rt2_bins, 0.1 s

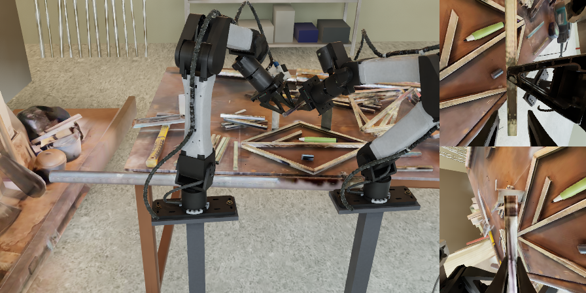R 267 -89 156, 64 42 -65, -45 -48 -75, 11. L 239 -44 163, -18 -67 -72, -52 -56 65, 36. Camera -933 259 710, 87 -8 -49, -10 -100 0

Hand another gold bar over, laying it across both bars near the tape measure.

0 128 128 128 128 128 128 255 130 133 131 130 128 129 156
